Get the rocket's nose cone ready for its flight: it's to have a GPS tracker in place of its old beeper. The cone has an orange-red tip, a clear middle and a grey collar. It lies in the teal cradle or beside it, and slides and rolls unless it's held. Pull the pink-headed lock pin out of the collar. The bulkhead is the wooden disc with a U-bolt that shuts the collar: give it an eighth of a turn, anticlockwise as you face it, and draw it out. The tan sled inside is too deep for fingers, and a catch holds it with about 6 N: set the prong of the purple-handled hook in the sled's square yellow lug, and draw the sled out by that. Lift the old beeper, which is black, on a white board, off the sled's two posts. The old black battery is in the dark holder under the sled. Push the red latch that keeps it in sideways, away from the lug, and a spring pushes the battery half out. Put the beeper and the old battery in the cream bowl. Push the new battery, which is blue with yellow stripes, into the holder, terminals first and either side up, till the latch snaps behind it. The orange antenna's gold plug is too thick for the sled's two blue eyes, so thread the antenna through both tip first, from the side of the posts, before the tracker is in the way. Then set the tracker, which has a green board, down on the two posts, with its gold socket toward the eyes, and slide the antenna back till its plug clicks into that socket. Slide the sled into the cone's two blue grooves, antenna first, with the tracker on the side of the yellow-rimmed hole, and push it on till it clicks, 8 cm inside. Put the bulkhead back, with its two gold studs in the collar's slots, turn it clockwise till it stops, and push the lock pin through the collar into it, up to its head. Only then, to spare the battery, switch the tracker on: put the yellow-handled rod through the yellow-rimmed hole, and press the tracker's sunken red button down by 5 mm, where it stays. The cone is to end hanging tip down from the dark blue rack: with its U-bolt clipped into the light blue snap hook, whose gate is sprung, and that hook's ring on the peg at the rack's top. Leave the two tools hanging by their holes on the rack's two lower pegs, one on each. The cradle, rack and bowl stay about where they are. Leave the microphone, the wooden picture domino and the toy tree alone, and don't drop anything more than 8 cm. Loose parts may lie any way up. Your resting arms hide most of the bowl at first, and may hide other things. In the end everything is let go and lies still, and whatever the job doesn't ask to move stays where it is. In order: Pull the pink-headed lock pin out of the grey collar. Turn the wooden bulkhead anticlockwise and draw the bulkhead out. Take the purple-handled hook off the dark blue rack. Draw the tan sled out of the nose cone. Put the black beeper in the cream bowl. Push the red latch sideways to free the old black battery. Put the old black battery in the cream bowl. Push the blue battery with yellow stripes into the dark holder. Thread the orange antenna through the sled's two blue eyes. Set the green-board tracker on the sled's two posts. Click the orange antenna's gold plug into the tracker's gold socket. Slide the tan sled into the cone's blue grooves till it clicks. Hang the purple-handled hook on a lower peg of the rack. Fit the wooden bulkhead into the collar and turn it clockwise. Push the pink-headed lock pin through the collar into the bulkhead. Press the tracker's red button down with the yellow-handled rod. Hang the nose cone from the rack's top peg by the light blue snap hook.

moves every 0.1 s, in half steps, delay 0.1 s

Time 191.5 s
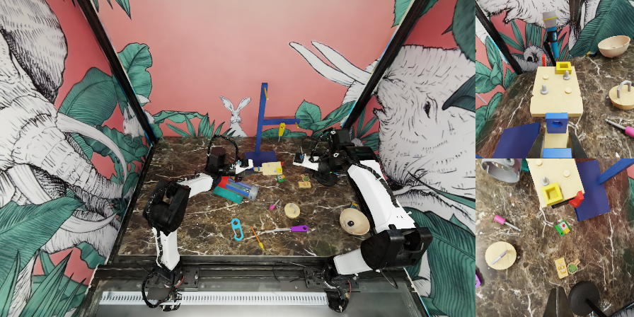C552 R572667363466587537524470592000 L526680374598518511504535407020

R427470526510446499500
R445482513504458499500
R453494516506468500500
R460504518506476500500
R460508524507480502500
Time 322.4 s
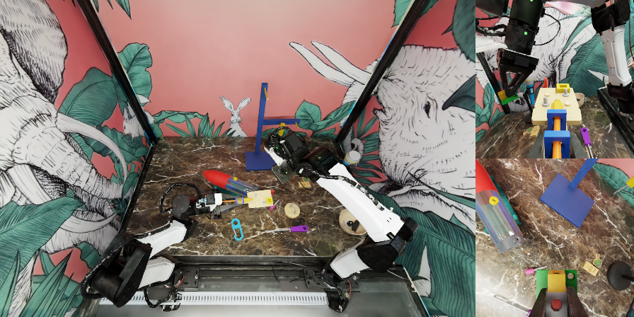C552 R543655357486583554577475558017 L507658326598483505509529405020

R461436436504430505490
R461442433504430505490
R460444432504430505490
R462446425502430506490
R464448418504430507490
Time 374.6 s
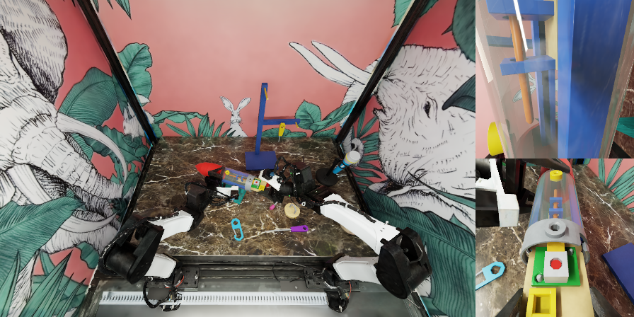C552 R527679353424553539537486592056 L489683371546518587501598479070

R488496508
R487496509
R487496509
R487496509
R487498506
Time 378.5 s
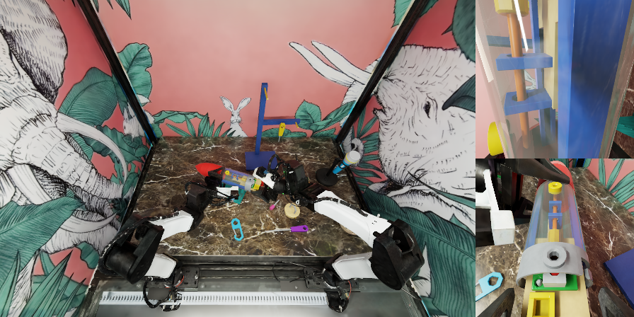C552 R522679355424552539538486592077 L489684371546519587500598479070

hold
hold
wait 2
R524502485498498501500
R549508468497496500500
R560504459496496498500
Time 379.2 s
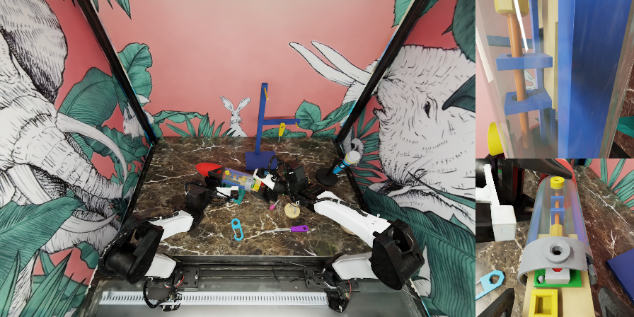C552 R524681354424553538537487592077 L489683371546518587500598479070

R567490458496506501500
R567486458490514504500
R557500464481526503500
R543510473473538502500
R532516483469544503500
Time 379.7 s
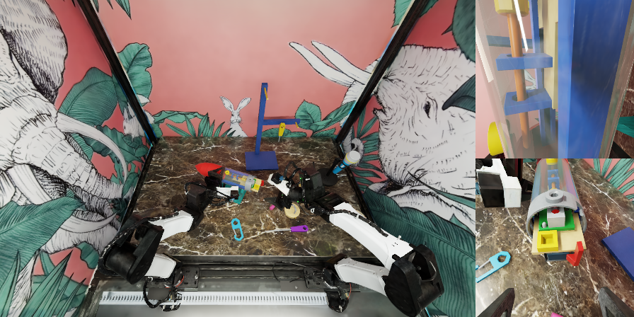C552 R536681347427554542544491589077 L489683371546518587500598479070

R532520485467550505500
R536518487466554506500
R538514489467556507500
R539512490468556506500
R539514490468558506500
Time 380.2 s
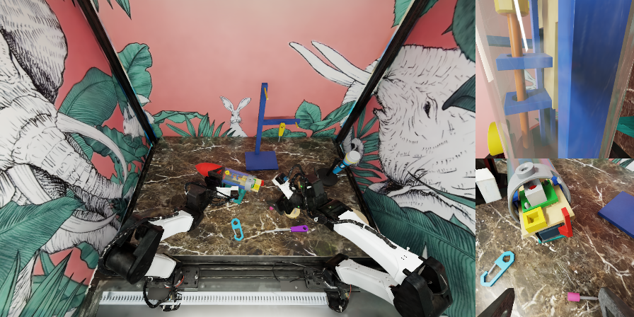C552 R540684344436560549566509575077 L489683371546518587500598479070

R539512490468558506500
R540508492468558506500
R542504493470558508500
R542498493472558508500
R539494493474558509500
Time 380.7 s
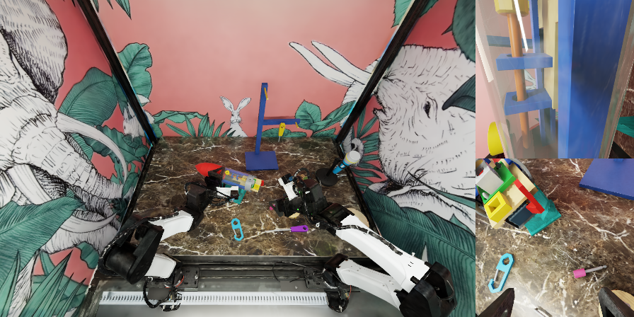C552 R545687341449568553584524549077 L489683371546518587500598479070

R539490493475558508500
R540492494474558507471
R540498494473558505471
R540500492473558505483
R541504489473558505500
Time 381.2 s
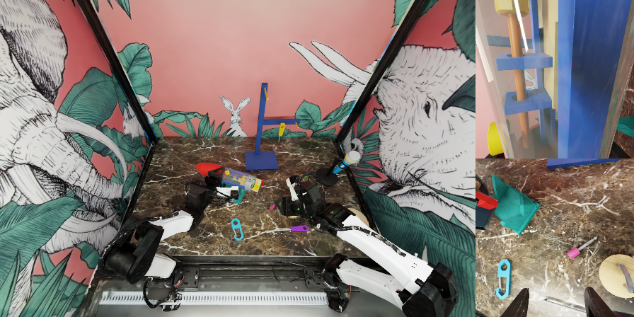C552 R550690338462576552592534517050 L489683371546518587500598479070

R542502488473558505500
R542500488473556505500
R542498488473556505500
R544500486474558504500
R542500485471558504500
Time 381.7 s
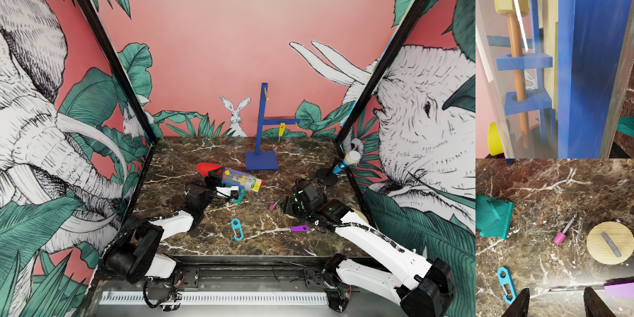C552 R554692335473585546591538483049 L489683371546518587500598479070

R541502483471556504500
R540502482470556505500
R539502477470554505500
R537502476468554506500
R534502476468552506500
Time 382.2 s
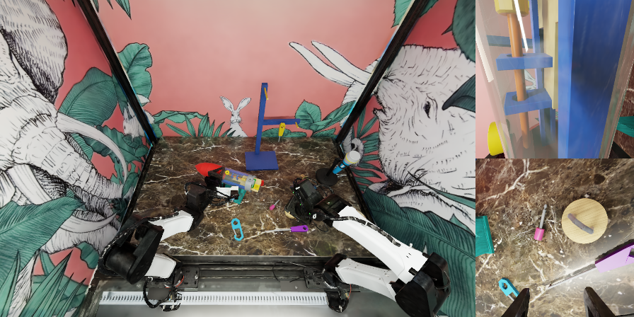C552 R559695332482592536579535449049 L489683371546518587500598479070

R536502474468552506500
R535502473470552505500
R533500471469552503500
R533500471469552503500
R533500471467552505500
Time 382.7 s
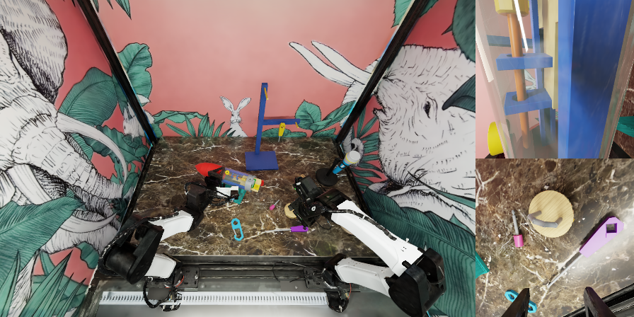C552 R564697329486597522557526422049 L489683371546518587500598479070

R535502470467552505500
R532502467466550503500
R529500467466550503500
R529504467466548503500
R529506467467546502500
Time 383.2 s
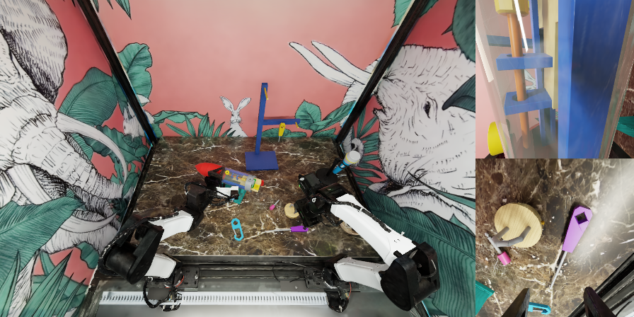C552 R568700326486599508530512405049 L489683371546518587500598479070

R522514473474538501500
R514520477482528500500
R510524481486520499500
R513520484490514498500
R512516490493508495500
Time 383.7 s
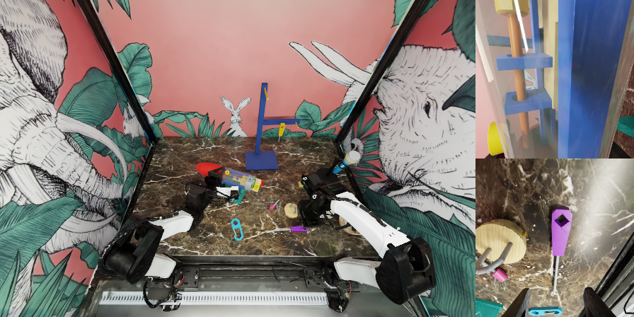C552 R570704324483599500511502401049 L489683371546518587500598479070

R509514492496506495500
R509516492496504493500
R509518489496502493500
R511520491495502491500
R512514490496502490500
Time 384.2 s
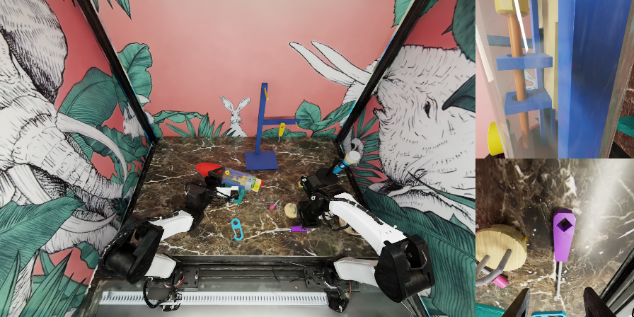C552 R570707324483598501509502400049 L489683371546518587500598479070

R512508490496502490500
R514502488498502491500
R515502487495502491500
R517502486495502491500
R515500487495502491500
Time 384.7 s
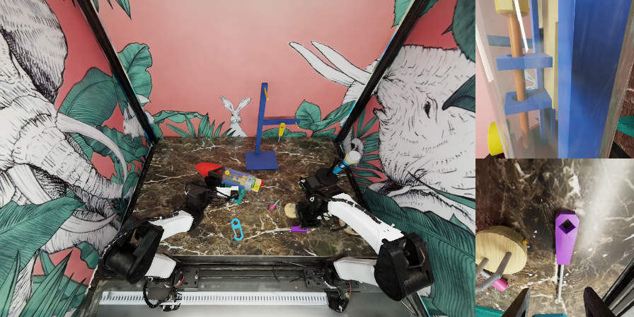C552 R569708325483599501509503400049 L489683371546518587500598479070

R514500488496502493500
R509498489496500495500
R505498493
R502498496
hold
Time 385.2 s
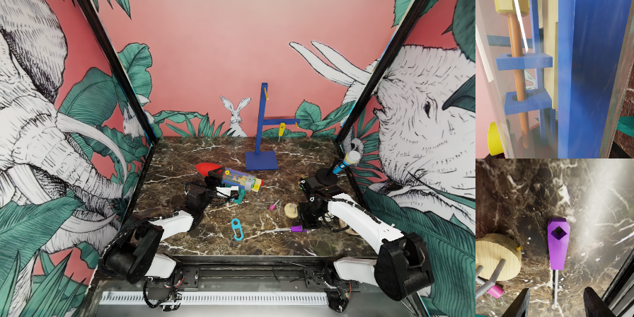C552 R571709323487599499509500400049 L489683371546518587500598479070

hold
hold
hold
hold
R498522504503502497500
R500544506505504493500
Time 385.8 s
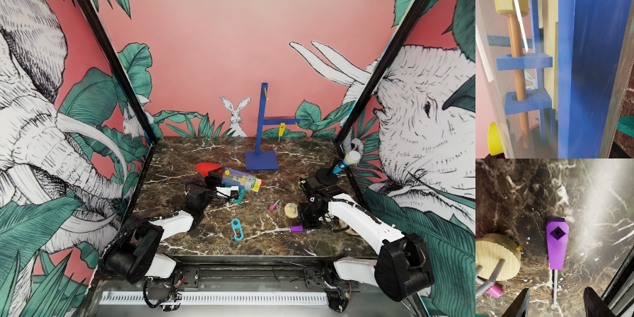C552 R571709323487599499509500400049 L489683371546518587500598479070

R498542507505502493500
R494542511506504495500
R490540516507504496500
R490538513506504498500
R492536512
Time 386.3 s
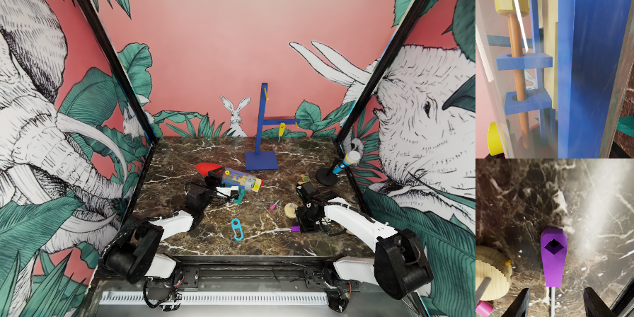C552 R571716322490600500508500400049 L489683371546518587500598479070

R492530515
R492526512
R494524511
R494522511
R494522508
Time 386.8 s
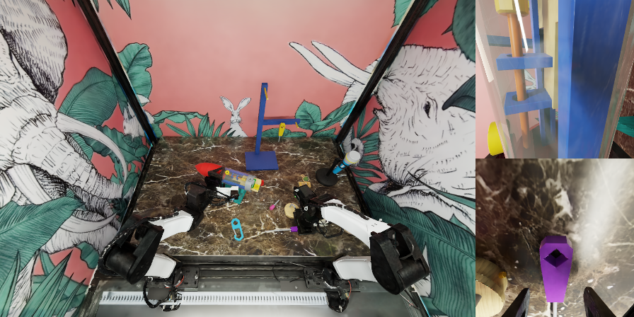C552 R570721322490600501508502400049 L489683371546518587500598479070

R493520504500500503500
R490520501
R490514501
R491512502
R491508502
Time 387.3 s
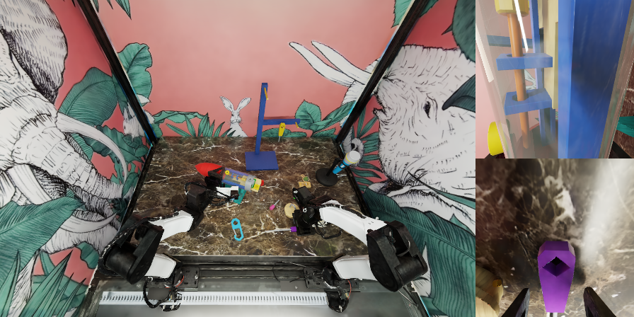C552 R570723322490600501508502400049 L489683371546518587500598479070

R493508501
R493508501
R493508501
R494506500
R494502500
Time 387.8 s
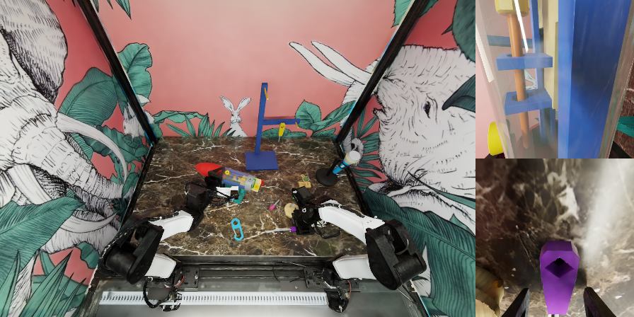C552 R569724323490599501508502400049 L489683371546518587500598479070

hold
hold
hold
hold
hold
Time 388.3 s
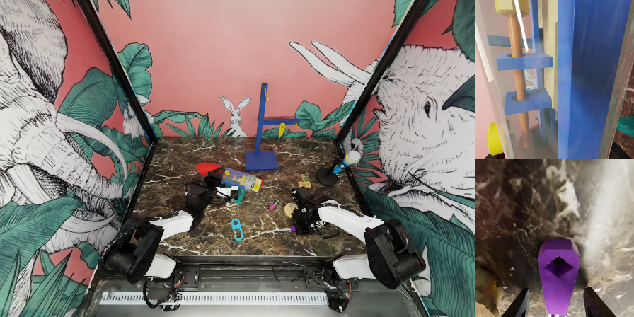C552 R569724323489599501507502400049 L489683371546518587500598479070

R501500502498500501460
R501500502498500501460
R501500502498500501471
R501498502500500500480
R500498500500500500480
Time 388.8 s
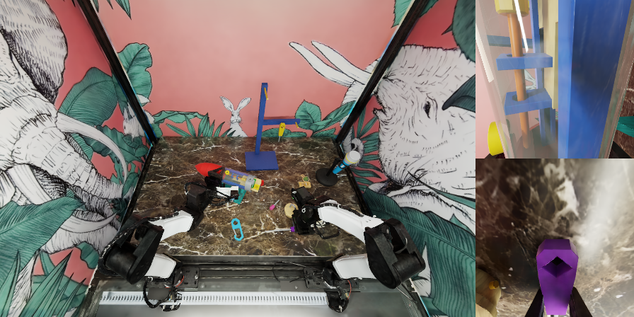C552 R569724323489599500507501400021 L489683371546518587500598479070

R501498502500500500480
R500500500
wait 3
R501470502 L498500501
R503440500 L497498503
R504414502503498497490 L497498503500498500490
R506402513516494497490 L498494507502496499490
R512406516524492495490 L498488513503492497490
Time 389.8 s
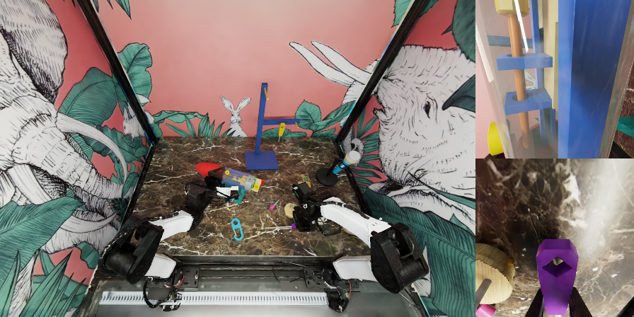C552 R568716324488599502507503400021 L489683371546518587500598479070

R513436510520492493490 L498488513503494497490
R517440520529492491490 L496484517503492497490
R516438534538492489490 L497480521505490496490
R515428548549492489490 L497476524505488496490
R514420559557494490490 L497474527506488495490
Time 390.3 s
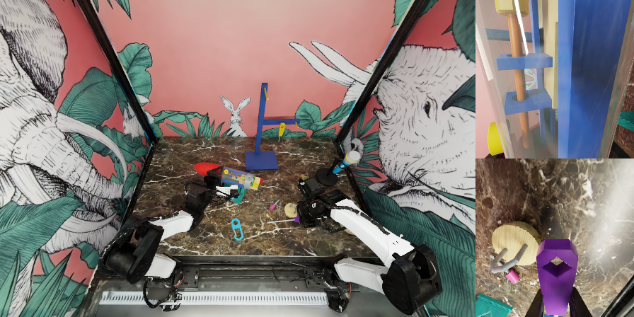C552 R569703327488598517511518402021 L487683372542518589501598480070

R512424569562496492490 L499476527506488495490
R509428574564498492490 L501478526505488496490
R508430580567500492490 L501478526505488496490
R508432580567502492490 L499474527506488495490
R510432579567504492490 L498476528505488493490
